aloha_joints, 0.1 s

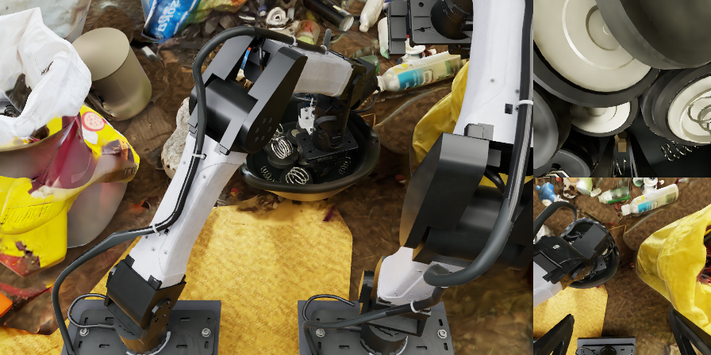R joints -13 77 98 -84 -5 -12, 272 -218 362, 47 -1 -88, 1 -100 1, 92. L joints -40 136 101 -55 -1 -59, 342 -112 23, 2 1 -100, 32 -95 -1, 13. Camera -250 -2 754, 62 0 -79, 0 -100 1
[-0.695, 2.376, 1.756, -0.960, -0.010, -1.024, 0.14, -0.227, 1.347, 1.717, -1.474, -0.093, -0.217, 1.00]

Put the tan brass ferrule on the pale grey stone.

[-0.695, 2.340, 1.853, -1.019, -0.016, -1.023, 0.08, -0.227, 1.347, 1.717, -1.474, -0.093, -0.217, 1.00]
